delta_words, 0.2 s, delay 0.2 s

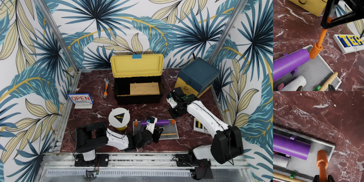R 220 858 393, -7 98 16, 92 0 39, 10. L 124 874 308, 74 36 56, 67 -46 -58, 28. Camera 974, -2 83 56, 100 2 0

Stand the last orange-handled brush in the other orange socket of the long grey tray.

R near 2 tipaway 5 tipleft 2 close 10 L right 0 tipaway 0 open 1
